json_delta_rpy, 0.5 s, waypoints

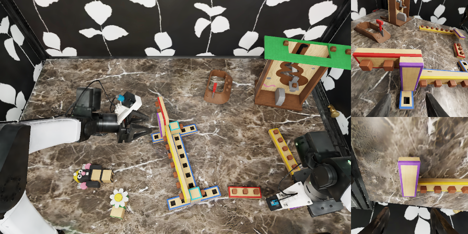R 146 -349 90, 8 -33 -94, 98 21 1, 57. L 356 102 97, 18 -91 -37, -96 -25 15, 48. Camera 1 5 712, 53 1 -85, 0 -100 -1

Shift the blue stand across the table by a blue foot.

{"right": {"position": {"x": 0.3, "y": -4.3, "z": -4.7}, "rotation": {"roll": -1.9, "pitch": -0.5, "yaw": 1.5}, "grip": 0.63}, "left": {"position": {"x": 0.1, "y": 0.1, "z": -0.1}, "rotation": {"roll": 0.1, "pitch": 0.0, "yaw": 0.0}, "grip": 0.54}}
